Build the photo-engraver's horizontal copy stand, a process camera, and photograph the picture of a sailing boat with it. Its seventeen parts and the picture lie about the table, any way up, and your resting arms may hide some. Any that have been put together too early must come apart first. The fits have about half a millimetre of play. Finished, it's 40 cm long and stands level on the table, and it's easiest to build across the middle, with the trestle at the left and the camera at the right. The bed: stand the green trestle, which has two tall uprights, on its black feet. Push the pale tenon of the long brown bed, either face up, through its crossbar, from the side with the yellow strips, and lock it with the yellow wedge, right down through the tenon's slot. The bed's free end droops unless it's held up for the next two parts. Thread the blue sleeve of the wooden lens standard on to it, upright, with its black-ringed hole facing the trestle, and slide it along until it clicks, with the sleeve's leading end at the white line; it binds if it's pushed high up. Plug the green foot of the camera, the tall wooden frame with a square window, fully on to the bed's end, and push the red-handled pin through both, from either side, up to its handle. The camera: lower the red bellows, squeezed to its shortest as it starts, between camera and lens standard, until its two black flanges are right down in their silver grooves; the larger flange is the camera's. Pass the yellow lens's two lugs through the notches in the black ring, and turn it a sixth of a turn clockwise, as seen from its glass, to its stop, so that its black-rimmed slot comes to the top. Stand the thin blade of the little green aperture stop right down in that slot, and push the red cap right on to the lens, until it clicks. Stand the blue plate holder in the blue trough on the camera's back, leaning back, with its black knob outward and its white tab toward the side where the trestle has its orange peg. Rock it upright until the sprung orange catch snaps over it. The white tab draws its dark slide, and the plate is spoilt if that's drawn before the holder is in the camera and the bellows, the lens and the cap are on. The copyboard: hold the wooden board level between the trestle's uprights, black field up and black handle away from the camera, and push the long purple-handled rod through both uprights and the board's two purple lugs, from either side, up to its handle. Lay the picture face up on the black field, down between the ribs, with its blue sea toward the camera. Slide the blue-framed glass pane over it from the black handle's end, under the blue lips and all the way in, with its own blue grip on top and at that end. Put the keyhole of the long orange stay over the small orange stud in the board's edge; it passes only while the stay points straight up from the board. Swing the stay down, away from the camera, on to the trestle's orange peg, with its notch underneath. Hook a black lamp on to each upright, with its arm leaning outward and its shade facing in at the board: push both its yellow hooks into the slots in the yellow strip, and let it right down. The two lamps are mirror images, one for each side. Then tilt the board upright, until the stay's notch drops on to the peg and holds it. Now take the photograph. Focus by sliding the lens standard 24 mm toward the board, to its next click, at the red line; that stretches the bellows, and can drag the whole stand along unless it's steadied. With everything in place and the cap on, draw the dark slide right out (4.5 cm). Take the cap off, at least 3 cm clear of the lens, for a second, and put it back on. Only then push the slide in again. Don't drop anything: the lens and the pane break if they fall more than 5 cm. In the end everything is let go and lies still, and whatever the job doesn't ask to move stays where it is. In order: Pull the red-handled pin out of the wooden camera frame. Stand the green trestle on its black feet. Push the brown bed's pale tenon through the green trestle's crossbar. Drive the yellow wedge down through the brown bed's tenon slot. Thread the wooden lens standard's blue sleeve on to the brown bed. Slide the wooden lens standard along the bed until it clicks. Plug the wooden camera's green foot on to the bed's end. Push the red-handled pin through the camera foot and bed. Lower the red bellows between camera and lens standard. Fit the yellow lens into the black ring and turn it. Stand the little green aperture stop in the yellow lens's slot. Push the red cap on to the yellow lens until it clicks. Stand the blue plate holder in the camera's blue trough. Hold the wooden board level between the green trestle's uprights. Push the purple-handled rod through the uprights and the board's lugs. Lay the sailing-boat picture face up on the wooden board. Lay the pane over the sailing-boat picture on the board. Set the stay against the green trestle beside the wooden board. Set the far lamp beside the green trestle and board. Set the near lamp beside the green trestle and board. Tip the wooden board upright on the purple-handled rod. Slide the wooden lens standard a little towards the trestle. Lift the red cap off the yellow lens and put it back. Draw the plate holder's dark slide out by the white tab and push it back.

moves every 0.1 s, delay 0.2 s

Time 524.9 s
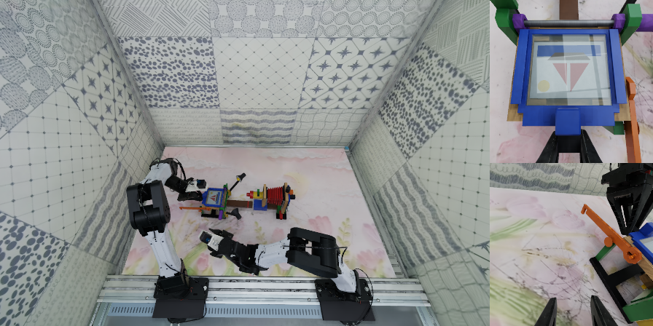C551 R461711323427537558548468581031 L448709362562578496491502400020

L500497499499500501500
L499494498
L499488497498500503500
L499483496498500504500
L501475496498500506500
L502469495498499507500
L505466494498499508500
